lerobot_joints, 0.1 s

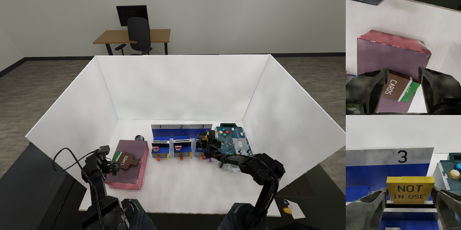R joints 28 12 41 50 -38 -31, 461 -148 191, 91 -3 -42, -4 -100 0, 60. L joints 36 -27 47 -4 65 25, 179 406 228, 9 2 -100, -19 98 0, 49. Camera -123 36 1010, 69 4 -72, 3 -100 -3
{"right_j1.pos": 27.6, "right_j2.pos": 12.3, "right_j3.pos": 40.6, "right_j4.pos": 50.2, "right_j5.pos": -37.5, "right_j6.pos": -30.6, "right_grip.pos": 90, "left_j1.pos": 35.6, "left_j2.pos": -27.2, "left_j3.pos": 47.5, "left_j4.pos": -3.6, "left_j5.pos": 65.4, "left_j6.pos": 25.4, "left_grip.pos": 74}

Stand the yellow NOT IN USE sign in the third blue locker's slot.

{"right_j1.pos": 27.5, "right_j2.pos": 12.9, "right_j3.pos": 41.3, "right_j4.pos": 49.6, "right_j5.pos": -37.9, "right_j6.pos": -29.6, "right_grip.pos": 72, "left_j1.pos": 35.6, "left_j2.pos": -27.2, "left_j3.pos": 47.5, "left_j4.pos": -3.6, "left_j5.pos": 65.4, "left_j6.pos": 25.4, "left_grip.pos": 75}
